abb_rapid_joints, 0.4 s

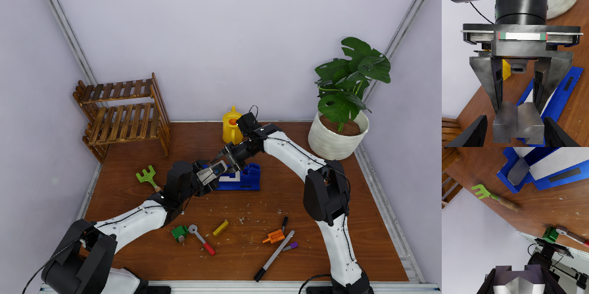R joints 29 131 117 -51 -51 78, 385 68 152, -17 80 -57, -65 -53 -54, 44. L joints -29 81 39 20 6 38, 364 84 168, 75 -54 -39, -65 -53 -54, 62. Camera -108 43 882, 63 1 -78, 0 -100 -1
T_ROB_R: MoveAbsJ [29.0,130.9,116.6,-51.0,-51.1,78.1], vmax, fine, tool0;
T_ROB_R: g_MoveTo 43.8;
T_ROB_L: MoveAbsJ [-28.8,80.9,39.2,19.9,5.8,38.5], vmax, fine, tool0;
T_ROB_L: g_MoveTo 61.5;

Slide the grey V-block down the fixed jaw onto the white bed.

T_ROB_R: MoveAbsJ [29.0,130.8,116.6,-50.9,-51.1,78.1], vmax, fine, tool0;
T_ROB_R: g_MoveTo 0.0;
T_ROB_L: MoveAbsJ [-28.8,81.0,39.2,19.7,6.4,38.4], vmax, fine, tool0;
T_ROB_L: g_MoveTo 0.0;
